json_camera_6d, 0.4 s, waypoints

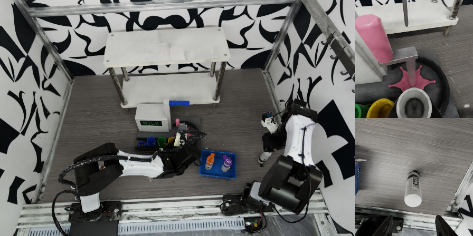R 379 119 847, 3 52 85, 97 -21 10, 56. L 24 90 929, 14 -51 85, 99 12 -9, 29. Camera 933, -2 -53 -85
{"right": {"position": [0.379, 0.119, 0.847], "rotation": [-0.233, -0.826, 0.514, 0.972, -0.214, 0.096], "gripper": 0.056}, "left": {"position": [0.024, 0.090, 0.929], "rotation": [0.059, -0.854, -0.517, 0.989, 0.121, -0.088], "gripper": 0.029}}

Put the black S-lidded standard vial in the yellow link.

{"right": {"position": [0.377, 0.148, 0.894], "rotation": [-0.237, -0.821, 0.519, 0.971, -0.214, 0.106], "gripper": 0.056}, "left": {"position": [0.017, 0.088, 0.911], "rotation": [0.066, -0.858, -0.509, 0.991, 0.118, -0.069], "gripper": 0.056}}
